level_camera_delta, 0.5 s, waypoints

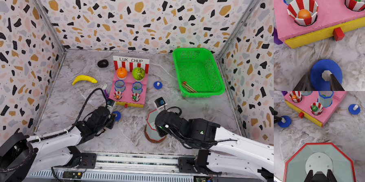R 113 654 260, -28 75 60, 89 -3 46, 20. L -120 800 343, 32 68 66, 90 0 -43, 31. Camera 843, 2 85 53, 100 -2 0

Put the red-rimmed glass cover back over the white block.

R500500500500500500493 L514489501501499500501
